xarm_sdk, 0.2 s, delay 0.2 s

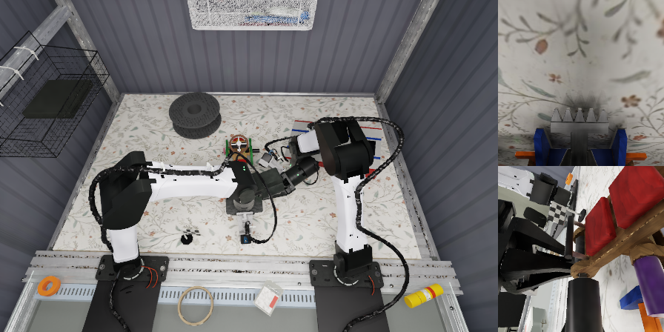R 214 -75 57, -52 82 -25, 50 5 -87, 13. L 178 -13 51, 26 3 -97, -9 100 0, 11. Camera -189 -47 818, 56 3 -83, 3 -100 -1
right.set_servo_cartesian([214.2, -75.0, 57.4, -106.0, -25.6, 39.3])
right.set_gripper_position(117)
left.set_servo_cartesian([177.5, -12.5, 51.4, 179.8, 14.9, -174.7])
left.set_gripper_position(102)

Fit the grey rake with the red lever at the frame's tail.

right.set_servo_cartesian([213.0, -63.1, 58.6, -106.4, -26.1, 39.5])
right.set_gripper_position(87)
left.set_servo_cartesian([177.5, -12.5, 51.4, 179.9, 15.0, -174.3])
left.set_gripper_position(0)
